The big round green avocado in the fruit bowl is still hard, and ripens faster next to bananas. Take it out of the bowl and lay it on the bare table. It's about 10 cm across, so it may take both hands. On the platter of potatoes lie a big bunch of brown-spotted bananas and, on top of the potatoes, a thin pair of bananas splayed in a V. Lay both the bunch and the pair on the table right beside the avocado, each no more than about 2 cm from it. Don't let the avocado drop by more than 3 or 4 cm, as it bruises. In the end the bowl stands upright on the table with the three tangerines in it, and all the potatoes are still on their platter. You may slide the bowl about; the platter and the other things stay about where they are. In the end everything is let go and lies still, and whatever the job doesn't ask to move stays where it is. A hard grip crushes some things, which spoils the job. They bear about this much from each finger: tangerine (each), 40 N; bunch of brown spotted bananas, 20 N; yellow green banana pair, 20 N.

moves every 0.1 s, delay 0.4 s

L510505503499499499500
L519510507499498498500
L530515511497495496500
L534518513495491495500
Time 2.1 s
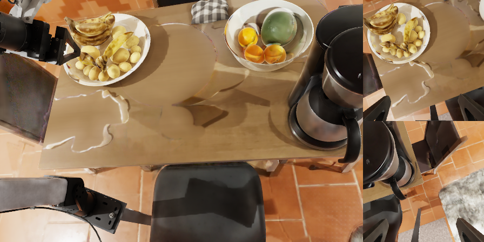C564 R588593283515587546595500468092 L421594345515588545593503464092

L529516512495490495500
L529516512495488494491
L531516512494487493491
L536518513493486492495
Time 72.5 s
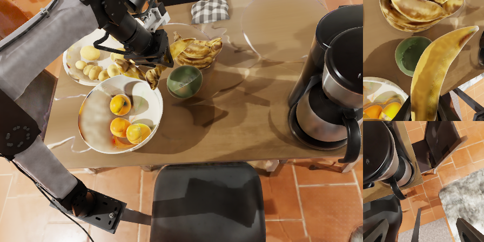C564 R588593283515587546595500468092 L473629351534594507590470470029

L524524490500496508500
L531527488501497509500
L526527492500497508500
L525533495500497509500
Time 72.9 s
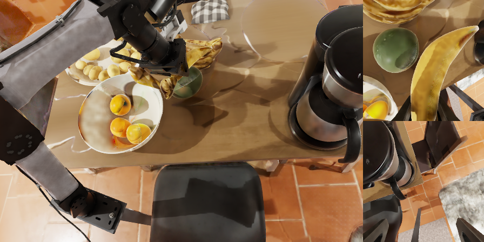C564 R588593283515587546595500468092 L482629344532594506591471469029

L526536496501497509500
L532539493501498509500
L524536494501498509500
L520542498501497508500
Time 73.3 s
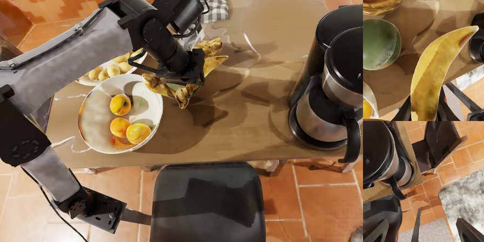C564 R588593283515587546595500468092 L491631337530595506591473468029

L518548503502497508500
L519556502502498509500
L511552499501498510500
L503556504501498510500
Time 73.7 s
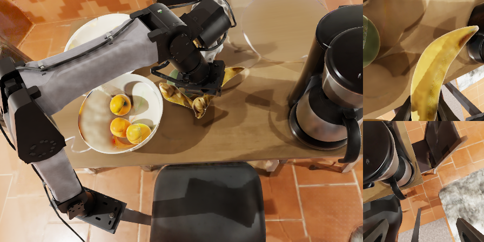C564 R588593283515587546595500468092 L501637333529596505591475467029

L497557509501498509500
L491563510500498510500
L486559505499498512500
L484554506499499512500
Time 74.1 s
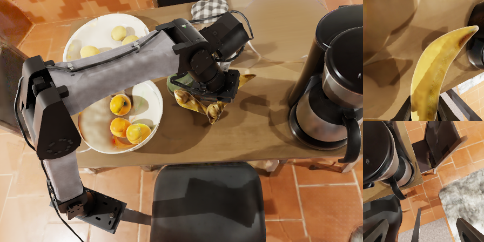C564 R588593283515587546595500468092 L509645332530595506591474467029

L485548509500499510500
L484547511500499510500
L481548511500498511500
L481546509500499511500
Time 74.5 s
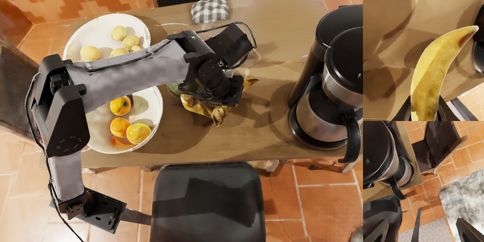C564 R588593283515587546595500468092 L510653333529596506591475467029

L482544508500499510500
L482543509500499510500
L482543510499499510500
L481544509499499510500
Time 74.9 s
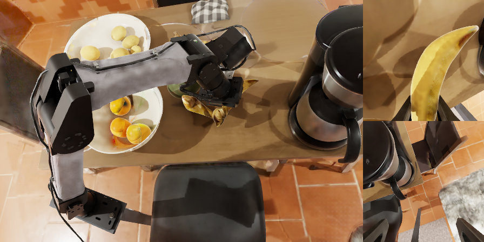C564 R588593283515587546595500468092 L510657336529595507591475467029

L482541507499499510500
L484538504499499510500
L484536503499500510500
L484536503499500510500
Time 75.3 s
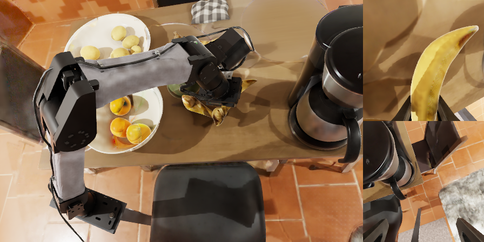C564 R588593283515587546595500468092 L509659338529595507591475467029

L485534503499499509500
L485534503499499509500
L486529503500499508500
L489519502500499506500
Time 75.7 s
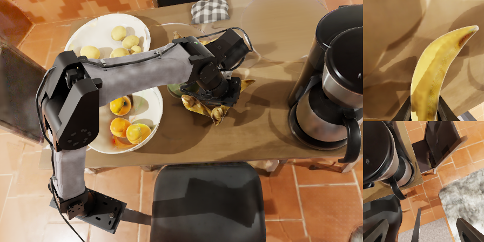C564 R588593283515587546595500468092 L509660338529596507591475467029

L495507502501500503500
L499500502
hold
hold
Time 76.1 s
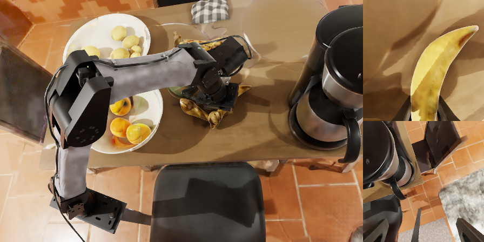C564 R588593283515587546595500468092 L505669338521598506593482468029

hold
hold
L501501500
L501502500
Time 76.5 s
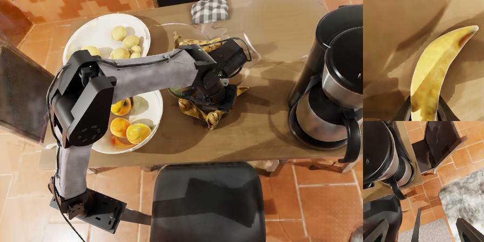C564 R588593283515587546595500468092 L505669339520598507593483467029

L500502500500500500514
L500503499500500501506
L499503498
L499503498
L499503498
L500503498
L500503498
